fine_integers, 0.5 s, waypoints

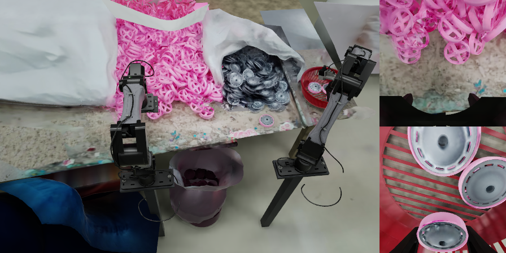R 322 -557 40, -3 2 -100, 50 -87 -3, 64. L 240 310 139, 33 1 -94, 0 -100 -1, 84. Camera -520 193 1064, 58 -6 -81, -9 -100 0
32164,-55670,4047,-30087,-8053,401,6363,23956,31011,13879,-30905,-6,-5201,8408

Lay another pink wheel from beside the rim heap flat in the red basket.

32604,-55963,3441,-30218,-8092,241,5254,23980,31019,13900,-30900,-17,-5214,8494
